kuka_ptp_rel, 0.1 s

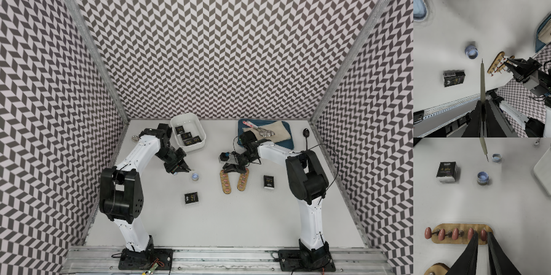R joints 24 124 88 -38 -43 -70, 370 -17 45, -11 70 -71, 99 15 0, 18. L joints -8 103 84 -70 37 -39, 319 157 137, -7 -60 -79, 53 -70 48, 8. Camera -105 64 884, 63 1 -78, 1 -100 -1

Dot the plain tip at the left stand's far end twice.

R: PTP_REL {A1 0.02, A2 0.29, A3 -0.17, A4 0.41, A5 -0.01, A6 0.16}
R: GRIP(17.1)
L: GRIP(0.0)
